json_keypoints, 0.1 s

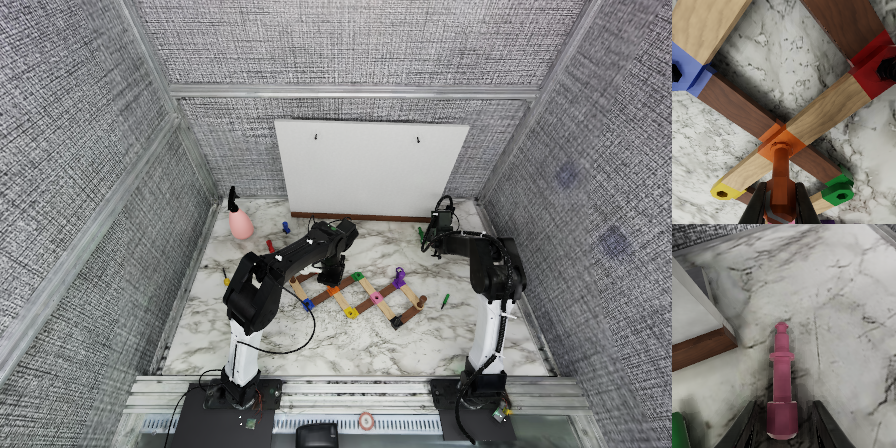R 542 -348 18, 67 -33 -67, -44 -90 0, 39. L 301 65 76, -2 -6 -100, 97 -23 0, 19. Camera -124 59 886, 64 0 -77, 0 -100 0
{"right": {"points": [461.6, -308.8, 98.7, 554.6, -321.5, 18.4, 528.9, -374.4, 18.5]}, "left": {"points": [303.6, 72.2, 196.0, 320.7, 60.9, 76.2, 282.3, 70.0, 76.3]}}

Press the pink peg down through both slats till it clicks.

{"right": {"points": [462.0, -308.5, 98.0, 554.6, -320.4, 17.3, 530.0, -372.5, 17.4]}, "left": {"points": [303.6, 72.3, 196.0, 316.5, 62.0, 76.1, 286.3, 69.2, 76.3]}}
